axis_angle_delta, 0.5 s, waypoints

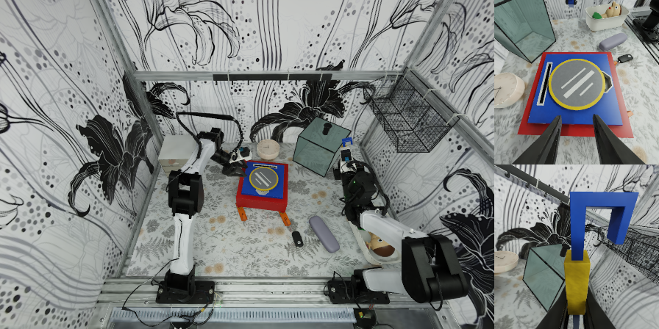R 416 -292 279, 99 -11 6, -13 -91 40, 18. L 438 100 158, -8 -76 -65, -99 12 -2, 42. Camera -137 80 901, 63 1 -77, 0 -100 -1

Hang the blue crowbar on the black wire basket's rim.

right position: 3.1 -6.8 2.6; rotation: 0.90 -0.07 -0.44 16.1; gripper: 0.3
left position: 0.0 0.0 0.0; rotation: -0.34 0.91 0.24 0.1; gripper: 4.0
